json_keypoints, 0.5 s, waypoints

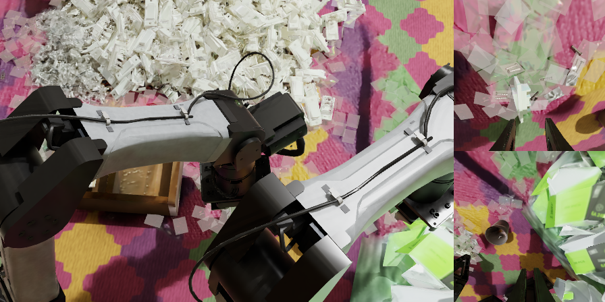R 245 -313 182, -2 2 -100, -57 -82 0, 9. L 254 -93 49, 4 -5 -100, 36 -93 6, 33. Camera -86 -175 870, 45 13 -88, 28 -96 0
{"right": {"points": [247.2, -314.5, 301.6, 253.6, -300.8, 181.7, 237.0, -324.5, 181.6]}, "left": {"points": [248.9, -87.9, 169.0, 263.7, -118.1, 50.8, 244.9, -68.7, 47.7]}}

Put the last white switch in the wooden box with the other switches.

{"right": {"points": [247.4, -314.5, 301.7, 253.7, -301.1, 181.8, 237.3, -324.3, 181.7]}, "left": {"points": [249.5, -87.8, 151.7, 258.9, -113.4, 31.9, 239.9, -64.1, 31.5]}}
